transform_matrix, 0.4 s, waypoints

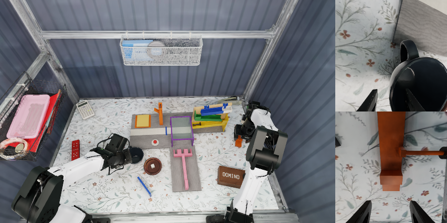R 384 -442 58, 0 0 -100, -28 -96 0, 52. L 287 164 54, 38 -14 -92, 25 -94 25, 35. Camera -113 -45 925, 63 0 -78, -2 -100 -1
right matrix: 0.959 -0.283 -0.002 0.384 -0.283 -0.959 0.000 -0.442 -0.002 0.000 -1.000 0.058; gripper: 0.052
left matrix: 0.892 0.248 0.377 0.287 0.320 -0.937 -0.140 0.164 0.318 0.246 -0.916 0.054; gripper: 0.035

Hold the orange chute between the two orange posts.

right matrix: 0.961 -0.276 0.002 0.385 -0.276 -0.961 0.007 -0.441 0.000 -0.007 -1.000 0.059; gripper: 0.053
left matrix: 0.889 0.240 0.389 0.291 0.319 -0.936 -0.150 0.165 0.328 0.258 -0.909 0.056; gripper: 0.034
